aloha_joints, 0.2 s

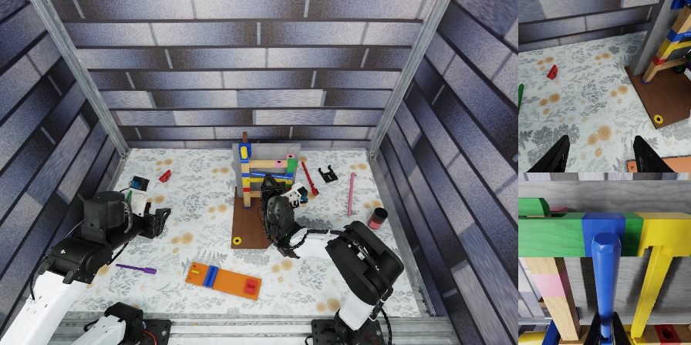R joints 40 97 42 55 34 89, 410 -84 207, 99 11 -1, -1 -1 -100, 11. L joints -17 46 55 -43 1 1, 258 226 262, 79 -25 -57, -30 -95 0, 60. Camera -122 -53 875, 64 0 -77, 0 -100 0
[-0.289, 0.796, 0.954, -0.753, 0.010, 0.013, 0.64, 0.698, 1.690, 0.732, 0.965, 0.588, 1.558, 0.12]

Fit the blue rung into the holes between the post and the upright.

[-0.289, 0.796, 0.954, -0.753, 0.010, 0.013, 0.65, 0.699, 1.697, 0.747, 0.956, 0.580, 1.558, 0.00]
